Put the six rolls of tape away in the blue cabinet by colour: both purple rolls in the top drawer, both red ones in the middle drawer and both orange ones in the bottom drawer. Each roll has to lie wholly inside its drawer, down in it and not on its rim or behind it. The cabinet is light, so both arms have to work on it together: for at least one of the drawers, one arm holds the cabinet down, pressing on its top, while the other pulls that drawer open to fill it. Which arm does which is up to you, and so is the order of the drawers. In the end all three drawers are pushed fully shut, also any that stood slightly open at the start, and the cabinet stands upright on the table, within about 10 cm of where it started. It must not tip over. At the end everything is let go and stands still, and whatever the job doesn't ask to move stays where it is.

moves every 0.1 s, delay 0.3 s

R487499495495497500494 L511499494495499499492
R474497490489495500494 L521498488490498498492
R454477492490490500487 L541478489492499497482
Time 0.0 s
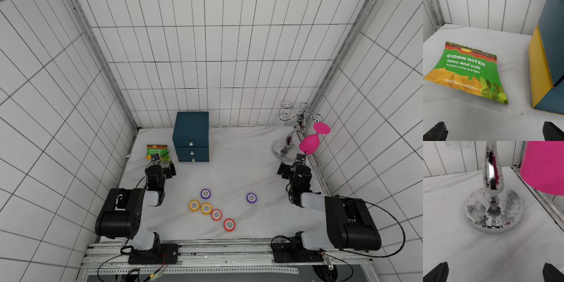C550 R605690371524540588596501473092 L431697374488537592599495515092

R443457498493487499490 L550459493496499496486
R436448503496486500485 L559446499500500495479
R434450504495486499490 L560445500501500495486
R433457505494486499484 L555452502501500495483
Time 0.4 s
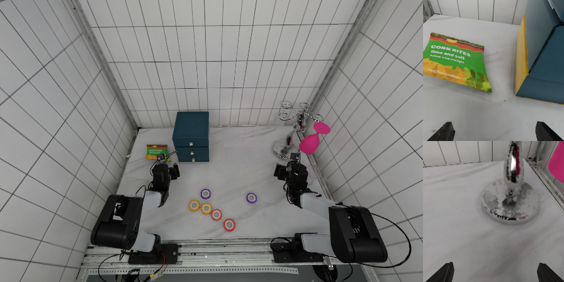C550 R591683370513545588599499486077 L444691372494543590599493510071

R433458507495485498489 L550457504503501496490
R432461512495485498484 L529473511502499497493
R429466515494484498489 L513488518500497499500
R427470518494484498483 L502499515499496500500
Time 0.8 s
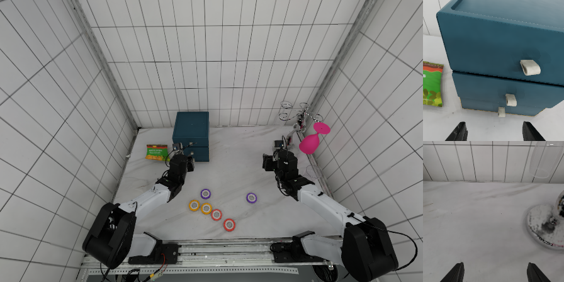C550 R569667374496545589600499505059 L465675373503539592599488502051

R425472520495482498489 L497498509500496500500
R423476522495481498484 L495493505501497499500
R422479524495480497489 L495491504502497499500
R421483527495480496483 L495490504502497499500
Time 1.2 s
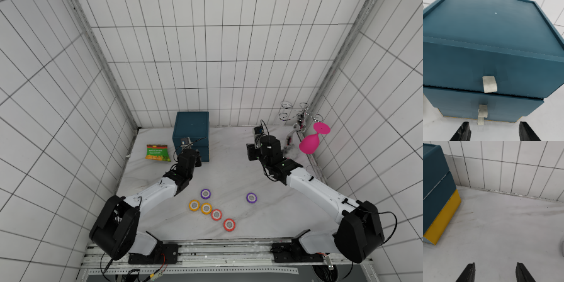C550 R541652381477548585596499526036 L473673377504540592599487501047

R422487528495479496489 L496490504502497499500
R426493529495480496487 L496491504502498499500
R431498529495481496493 L497494502
R442497526498485498495 L498498501
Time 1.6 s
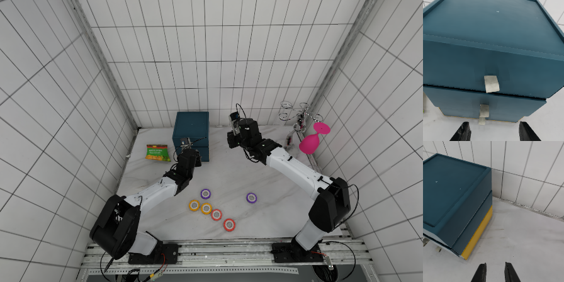C550 R515644393462550578589499545015 L472672377503539592599486502047

R452494524501489500500
R471505512500493499496
R484513504499495498500
R493518497497497497500
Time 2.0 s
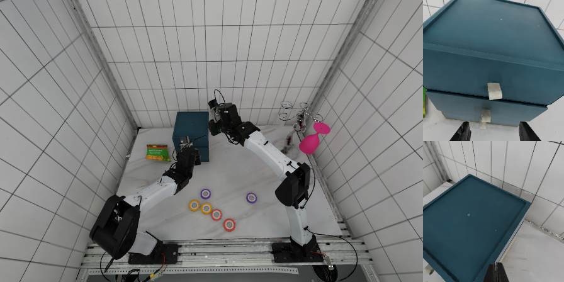C550 R495640405450549571582499558001 L471671378502538592599486503047

R495513497498498498500
R495508498
R495507498
R495505498
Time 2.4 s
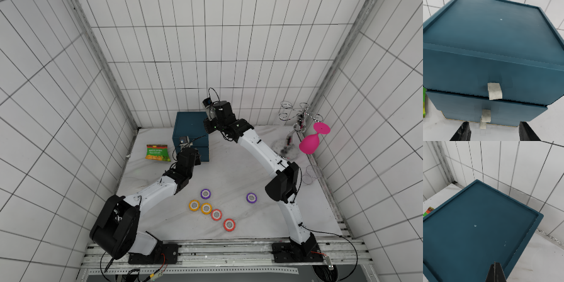C550 R492642407448549570580499560000 L471671378502538592599486503047

R495505498
R496505498
R497504499
R498502500
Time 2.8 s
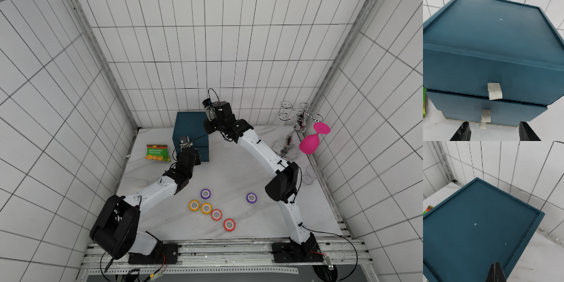C550 R491643406448550570580499560000 L471671378502538592599486503047

hold
hold
hold
hold
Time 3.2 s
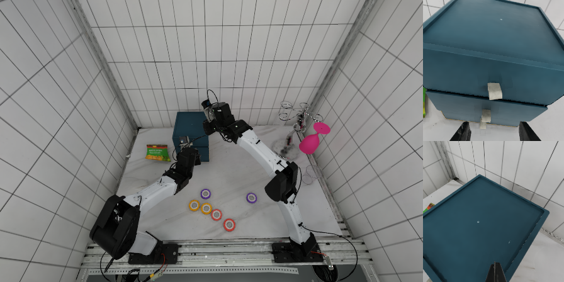C550 R491644406448551569579499561000 L471671378502538592599486503047

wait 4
R500498501
R500498501
R495504498503499502500 L500501513
R489509495505498503500 L500503526
R490518491503497502500 L500504532
R492507488504498503500 L502509529
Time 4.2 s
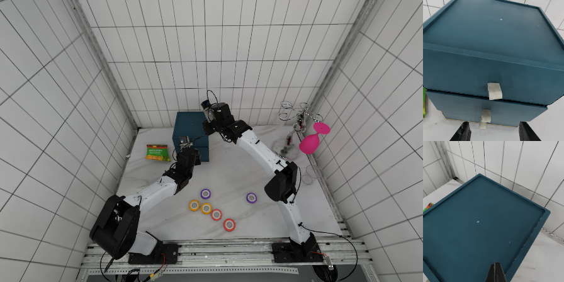C550 R490645407448550569579499561000 L471670378502538592599486503047

R499496489503499503500 L503511516498502501500
R501501491 L504508508
R503507491499499499500 L505507504
R504513490497499498500 L504507503
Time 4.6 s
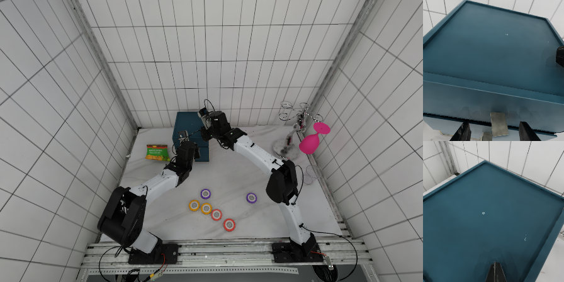C550 R487654406446549569578499562000 L470670387501537593599484505047

R505513489496499497500 L504508503
R505512489495499496500 L504509503
R505513490495499496500 L503508502
R505513489494499496500 L502505501
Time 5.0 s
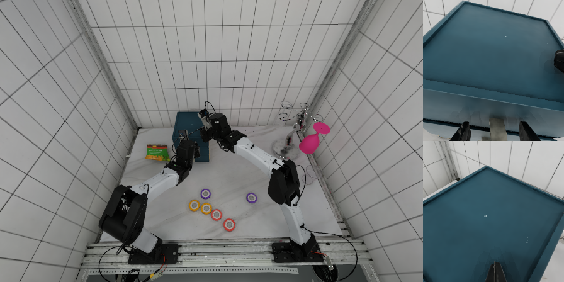C550 R486654406445545570578498562000 L470670388501537593599484505047

R506513489494499496500
R506513489494499496500
R505513490494500496500
R505512492495500496500
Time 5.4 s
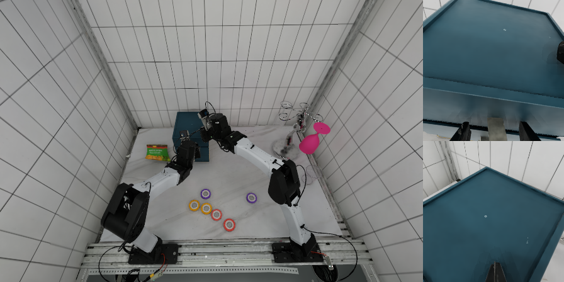C550 R486654406444544570578498563000 L471672388502538592599485504047

R504512494495500496500
R503512495496500496500
R502512497496500497500
R501510498497500497500
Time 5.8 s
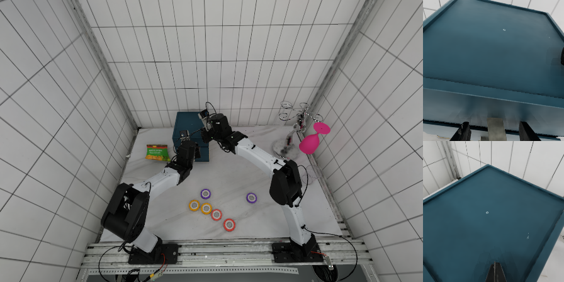C550 R487654404444546569578499563000 L471672388502538592599485504047

R501510498497500498500
R501510499497500498500
R501510499497500498500
R501510499497500498500
R501509499498500498500
R501509499
R501509499
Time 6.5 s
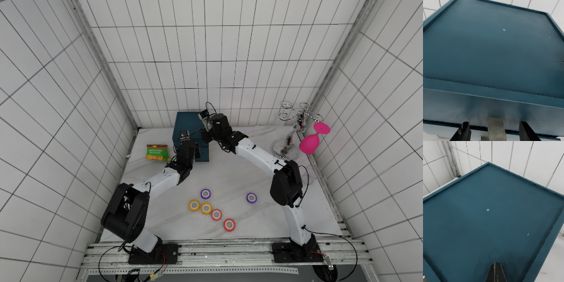C550 R487654403445547569578499563000 L471672388502538592599485504047

R501509499
R501509499
R501509499
R501509499
R501509499
R501508499
R501509499
R501512499 L500499500500500500479
R501515499 L501499500500500500479
R501514500 L500499500500500500472
R500514500497500498500 L499498499501500500483
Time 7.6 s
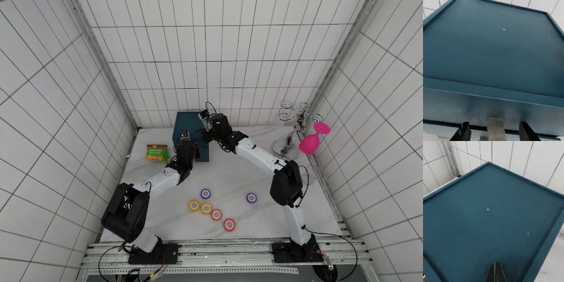C550 R487654403445547569578499563000 L471672388502538592599485504037

R500514500497500498500 L499498499500500500492
R501514500497500498500 L500499499500500500494
R501514500497500498500 L500498499500500500494
R500515500497500498500 L500498499500500500494
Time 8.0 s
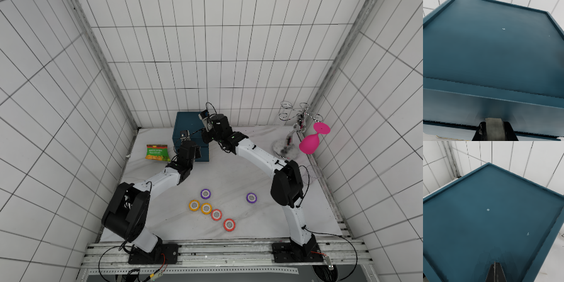C550 R487654403444546569578499563000 L471672388502538592599485504016

R500514500497500498500 L498499484500499500490
R500514500497500498500 L496500469500498500490
R500514500497500498500 L492501452500497501504
R501514500497500498500 L491502443499496501500
R501514500497500498500 L490503441499496501490
R500514500497500498500 L488505442498495502490
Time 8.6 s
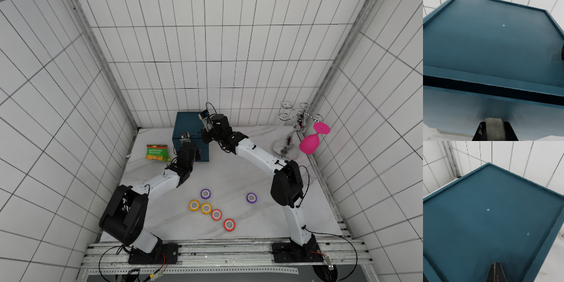C550 R487654403444546569578499563000 L471672384502538592599485504016

R500515500497500498500 L488505442499496502504
R501514500497500498500 L488505443499495502500
R501514500497500498500 L492502450500498501490
R501514500497500498500 L497500459501499500490
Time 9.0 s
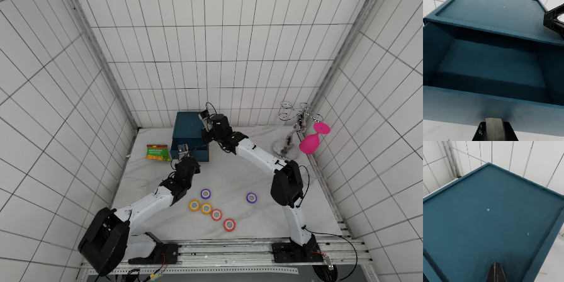C550 R487654403444546569578499563000 L471672363502539592599485504016

R501514500497500498500 L497499475501499500504
R501514500497500498500 L497499487
R501515500497500498500 L497499494501499500531
R501514500497501498500 L497500495501499500531
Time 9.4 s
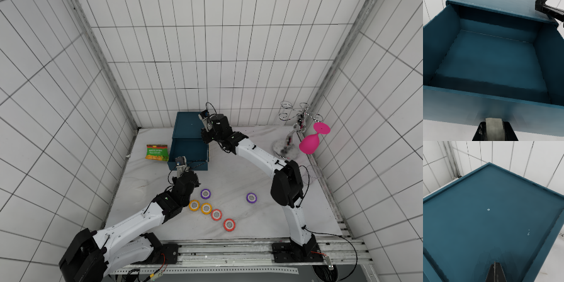C550 R487654403444546569577499563000 L470672351502539592599486504016

R503503497494500495500 L496501483498500502519
R506493494491500493500 L494505471495500504500
R503472498495500496500 L505514464490507505500
R497452506503501502500 L514524464485513506500
